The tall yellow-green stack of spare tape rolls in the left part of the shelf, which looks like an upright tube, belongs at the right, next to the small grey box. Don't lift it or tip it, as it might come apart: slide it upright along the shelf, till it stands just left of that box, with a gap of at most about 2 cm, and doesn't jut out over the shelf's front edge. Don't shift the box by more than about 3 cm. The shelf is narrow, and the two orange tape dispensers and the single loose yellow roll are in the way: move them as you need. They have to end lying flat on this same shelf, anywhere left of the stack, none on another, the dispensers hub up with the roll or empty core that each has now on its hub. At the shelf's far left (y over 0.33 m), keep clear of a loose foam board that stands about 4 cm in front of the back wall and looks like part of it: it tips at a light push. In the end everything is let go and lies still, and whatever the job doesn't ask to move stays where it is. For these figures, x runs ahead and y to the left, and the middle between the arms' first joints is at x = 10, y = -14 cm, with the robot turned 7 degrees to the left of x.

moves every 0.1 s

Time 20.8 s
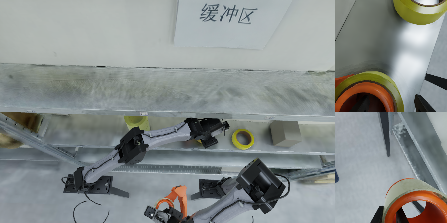C562 R493711242451583525546500589017 L553716328546587518536500407060

L503512502
L505512502502499499500
L500509500500499501500
L494506498499499502500
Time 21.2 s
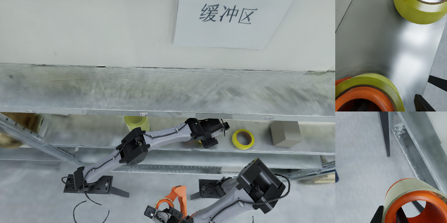C562 R493711242451583525546500589017 L554719328546587518536500407060

L493505498499499503500
L494505497499499503500
L494505497499500503500
L494505497
L494505496500500503484
L494505496500500503484
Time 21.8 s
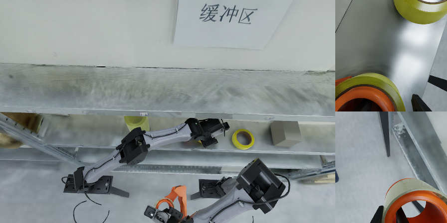C562 R493711242451583525546500589017 L554719328546587518536500407049

L494505497499500503491
L494504499
L496502499
L496502498
